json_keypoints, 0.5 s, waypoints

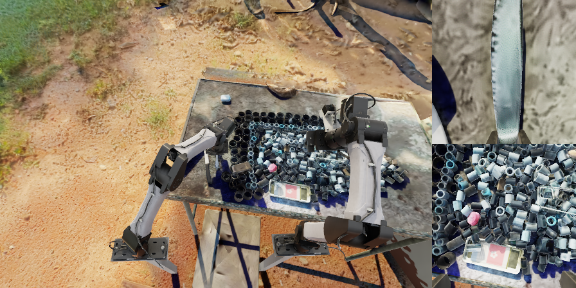R 273 -349 296, 45 2 -89, 0 -100 -2, 92. L 425 1 15, 30 -2 -96, -1 -100 2, 15. Camera -159 25 955, 55 -2 -83, -3 -100 0
{"right": {"points": [219.5, -351.3, 403.6, 273.1, -293.4, 297.3, 273.5, -405.4, 295.5]}, "left": {"points": [389.5, 3.9, 129.7, 424.7, -16.4, 15.4, 425.2, 19.0, 14.7]}}

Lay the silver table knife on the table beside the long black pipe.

{"right": {"points": [219.4, -351.3, 403.7, 273.0, -293.3, 297.4, 273.4, -405.3, 295.5]}, "left": {"points": [389.9, 4.3, 129.7, 425.1, -23.3, 15.6, 425.8, 26.5, 14.6]}}
